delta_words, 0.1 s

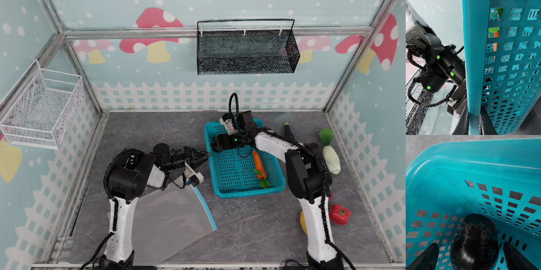R 69 834 623, -61 71 36, 77 42 48, 77. L 15 785 526, 97 0 23, 0 100 -1, 12. Camera 887, 0 78 63, 100 0 0

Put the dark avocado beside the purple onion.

R left 2 down 14 away 1 cw 1 tipright 1 open 1 L left 1 away 1 tipnear 1 close 10
